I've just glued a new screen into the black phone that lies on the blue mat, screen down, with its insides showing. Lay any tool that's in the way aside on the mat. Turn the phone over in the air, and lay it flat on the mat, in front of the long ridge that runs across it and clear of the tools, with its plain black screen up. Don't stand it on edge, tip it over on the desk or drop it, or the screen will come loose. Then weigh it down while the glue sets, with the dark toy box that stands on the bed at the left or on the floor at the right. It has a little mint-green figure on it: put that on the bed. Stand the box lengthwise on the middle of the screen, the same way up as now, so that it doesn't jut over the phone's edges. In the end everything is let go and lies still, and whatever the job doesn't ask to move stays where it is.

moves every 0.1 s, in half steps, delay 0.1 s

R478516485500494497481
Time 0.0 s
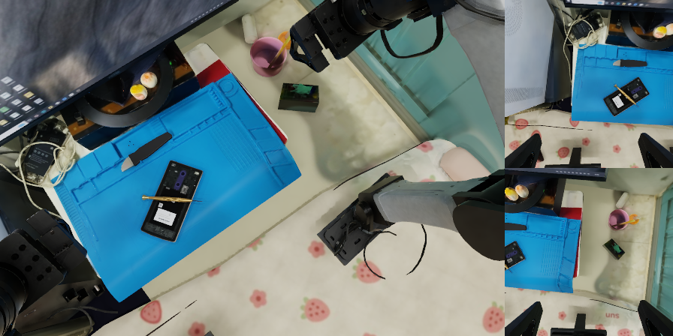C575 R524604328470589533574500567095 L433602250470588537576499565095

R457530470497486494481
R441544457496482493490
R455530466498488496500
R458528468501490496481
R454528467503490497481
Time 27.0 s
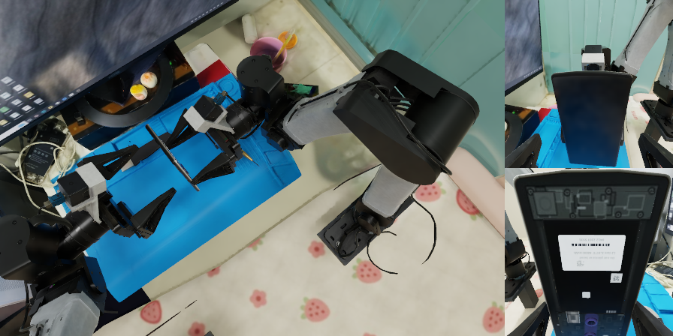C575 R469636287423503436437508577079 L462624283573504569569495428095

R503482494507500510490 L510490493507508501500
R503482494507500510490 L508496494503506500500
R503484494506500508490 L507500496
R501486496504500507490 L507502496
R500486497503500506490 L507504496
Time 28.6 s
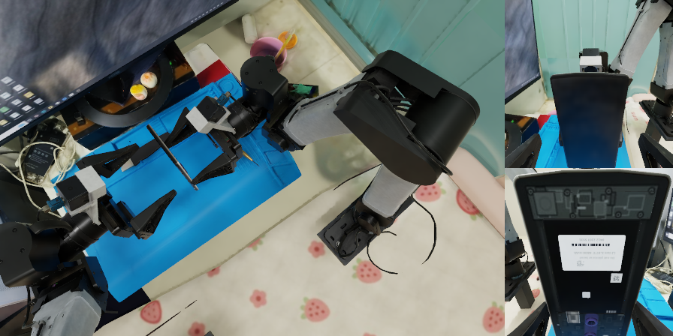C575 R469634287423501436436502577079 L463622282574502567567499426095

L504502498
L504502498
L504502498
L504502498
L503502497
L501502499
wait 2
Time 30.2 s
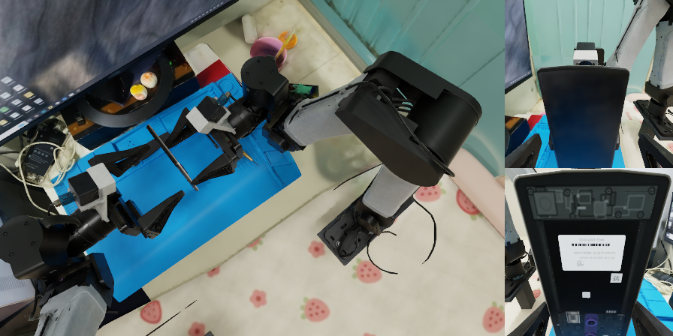C575 R469634286423501436436503577079 L467624283577502564564496423095

L502490521500496500500
L500490523
L500492523
L500494523
L500494520
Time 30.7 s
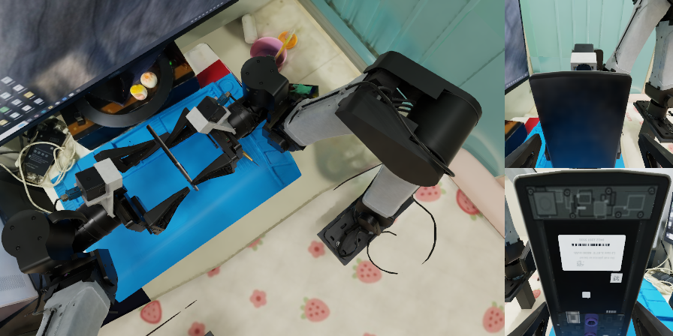C575 R469634286423501436436503577079 L469624284578502563563496422095

L502492521
L500492523
L500492523
L499492518
L495492514
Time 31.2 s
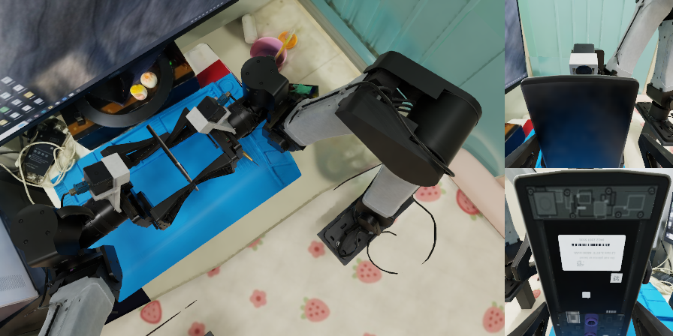C575 R469634286423501436436502577079 L471624286578502563563496422095

L490492513
L492492511
L492492511
L492492511
L492492511
L492492511
L493494510
L496496507
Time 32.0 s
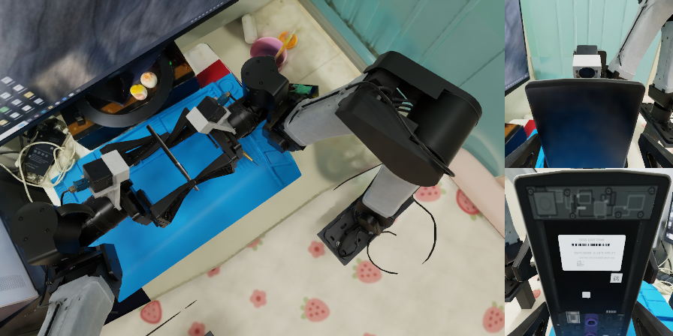C575 R469634286423501436436502577079 L470623287577502564564496423095

L497498503
hold
hold
hold
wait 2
L499498501500500500470
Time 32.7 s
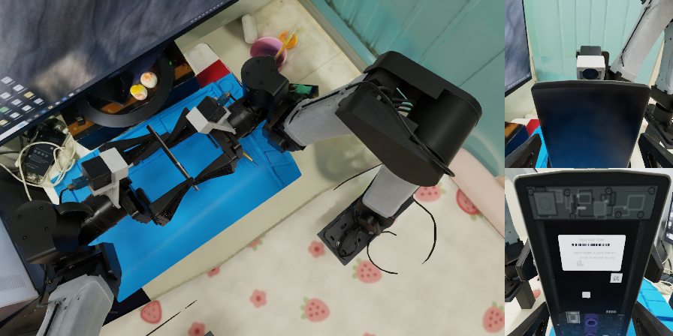C575 R469634286423501436436502577079 L470623288576502565565495424095

L499498501500500500470
L499498501500500500484
L500500500500500500486
L500500500500500500486
L500500500500500500486
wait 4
R500500500500500500517
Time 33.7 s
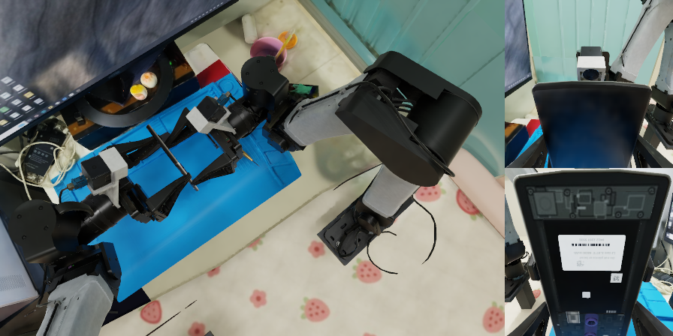C575 R469634286423501436436503577079 L470623288576502565565495424080

R500500500500500500517
R500502500500500500513
R500504500
R500506500 L500496500
R500506500 L500496500
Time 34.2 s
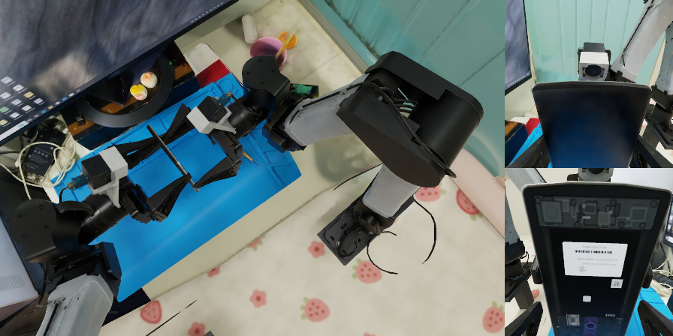C575 R469633286423501436436501577094 L470624288576503565565494424080

R522510521498504496500 L500496500
R542512540498506496500 L500496500
R545514540498506493500 L500496500
R548526543498514490491 L500510503493492504490
R549538541498520484491 L500526506485482507490
R543542533495518485495 L502528504483482509490
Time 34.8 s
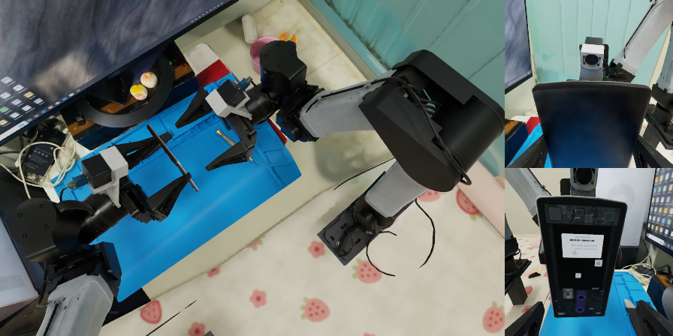C575 R476632295418502443443498582088 L470625288575504566566492425080

R543552542495526482490 L504530501478482517490
R543562547495534479490 L503538500471484525490
R532556533495528482494 L501530499476488522490
R535552542498530482489 L500528497476492525490
R538556547500530480489 L501534493472494526490
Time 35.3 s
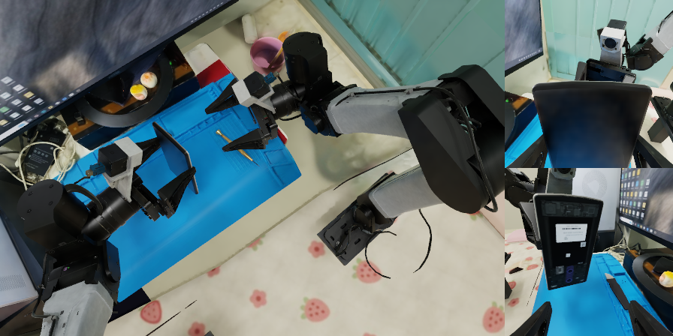C575 R484637304409509461460499592074 L469630290566520572575489435080

R538552542498528482494 L504528493476496525490
R543556547497528480500 L507522490478498526490
R545558546498526479500 L505522486478498526490
R551560551497526477500 L504518487478500526490
R554560557500524477500 L503514489478500526490
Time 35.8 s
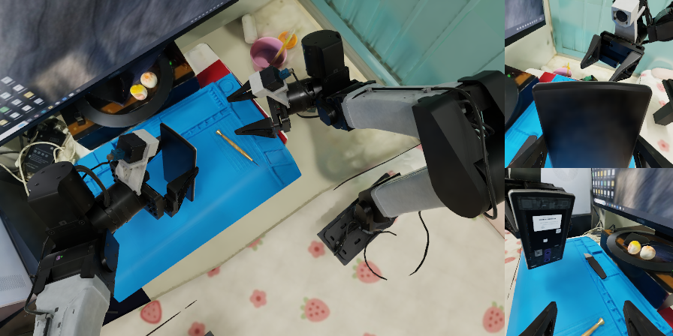C575 R492645315404518480480499598066 L469637291558541570580490440080

R552556558500520477500 L503516489478502526490
R552558558500518477500 L505520489476502525490
R540552539494512480500 L505520486479502519490
R542556532492510479500 L504526487478504517490
R543558536492508476500 L503530489476504519490
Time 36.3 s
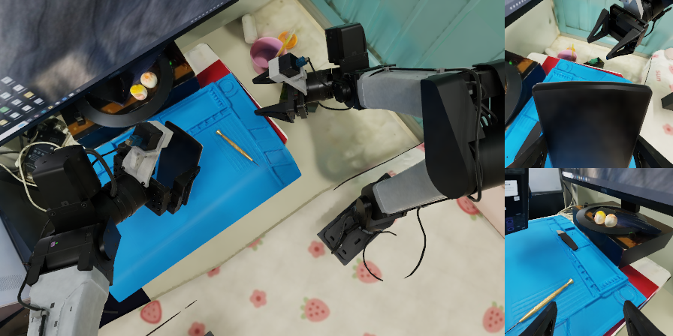C575 R502652328405530497496496600066 L469638292549558565582495443080

R549562547492510473500 L504528490475506520490
R542556534491506478500 L505522489481506517490
R540560527490504476500 L504522487481506517490
R543564527488504472500 L504524487478508520490
R547570537487506468500 L504526490475508520490
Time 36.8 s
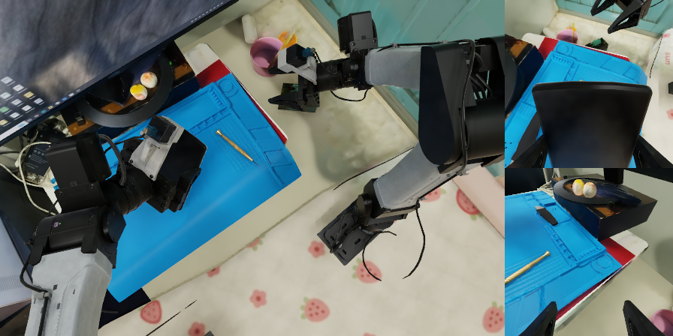C575 R510659339410542505502494600066 L468643292542571557582498443080

R540558525487504473500 L505520489479508516490
R540560522485504472500 L504524484478508517490
R540566522484502468500 L502526483475510520490
R544572529482504466500 L504526487474512522490
R550578531482504464500 L504528484472514523490
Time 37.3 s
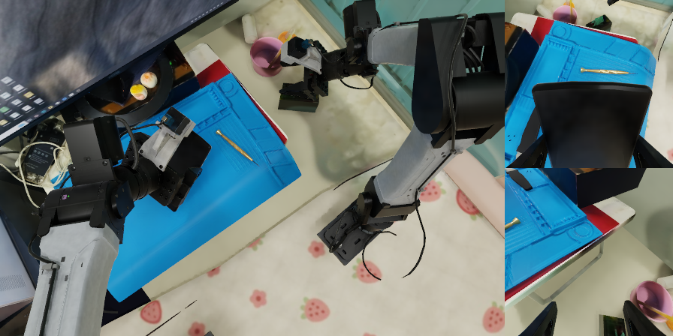C575 R518668349419558509506492599066 L468646293533582547581501441080

R553582529481504459500 L502530480469516523490
R547576523481502462500 L501530479471516522490
R546578522479502461500 L501530476469518523490
R548582519479502461500 L499532475468518525490
R548580516478502462500 L501528473468518522490
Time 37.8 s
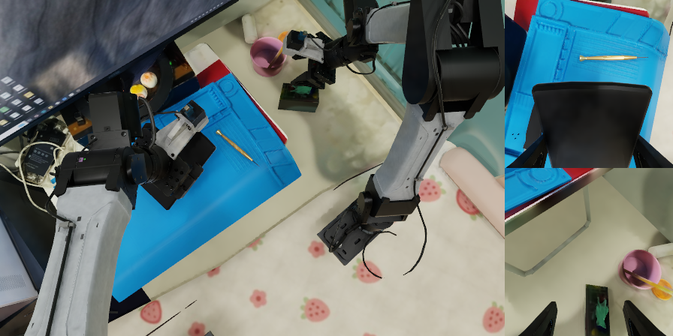C575 R526678360435575512508492599066 L468651295523591534576505435080

R548586513477502464500 L501530473468520522490
R548590513477502464500 L498530470468520522490
R545590510478502465500 L499530469468520522490
R537598496480502472500 L499534469465520522490
R527598484480500481500 L498534468465518522490
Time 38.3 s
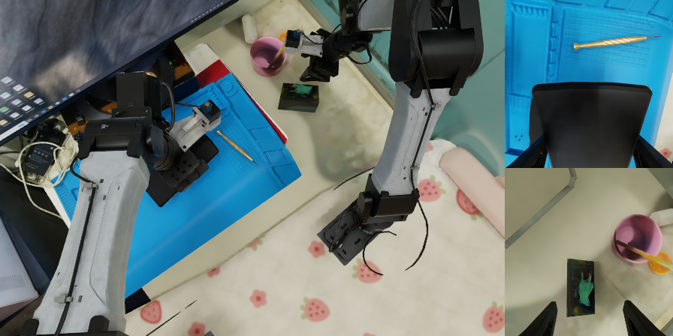C575 R534691369453587511509493599066 L468656297512597520568506427080

R517594480481500488500 L498532468466518520490
R511576483486500492500 L496524463471514516490
R505548486490498496500 L496528463475512512490
R503528486490498499500 L496530463478510509490
R501522484489498500500 L499534466480508506490
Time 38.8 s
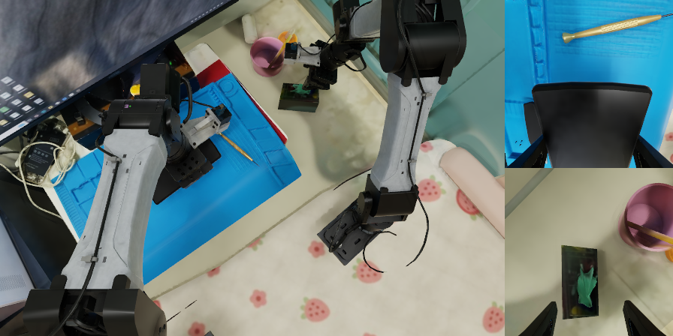C575 R537702369459591508510496599066 L467661297503600509562506422080

R501524479489498500500 L501532467482508505490
R501526476486498500500 L504530467482508505490
R501526473486498500500 L504532467483506503490
R501526470486498500500 L504534467483506503490
R501526470486498500500 L502534466483506503490
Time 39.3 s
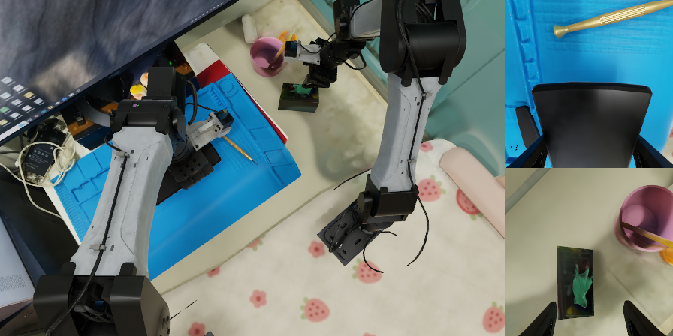C575 R537702371459591509510494599066 L467664297500600507561505421080

R501526470486498500500 L502532466482506502490
R501526470486498500500 L502526466482506502490
R501526470484498499500 L502522466483506500490
R501526470486498500500 L504516467484506502490
R499522472486498500500 L504512467486504500490
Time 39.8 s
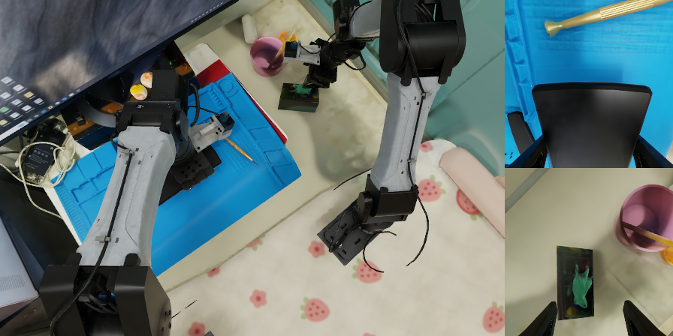C575 R537702371459591509510494599066 L467667297499600505560505420080

R501522473486498500500 L504512467486504500490
R501522473486498500500 L504512467486504500490
R501520473486498500500 L504512467486504500490
R501520473486498500500 L502512466484504499490
R499518475486498500500 L504512465484504499490
R499518475486498500500 L504512465484504499490
R499518475487498502500 L504512465484504499490
R501518476489498500500 L504512465484504499490
R501518476489498500500 L504512465484504499490
R501518476489498500500 L504512470486504500490
R501518476489498500500 L504508473487504499490
